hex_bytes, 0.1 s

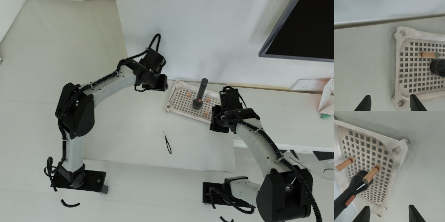R 217 774 363, -11 91 40, -13 39 -91, 47. L -6 765 523, 40 86 31, 91 -32 -28, 47. Camera 875, 2 89 46, 100 -2 0

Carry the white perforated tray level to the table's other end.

80280382880E7FC84D82D7FB80D83C7EB7F780082F
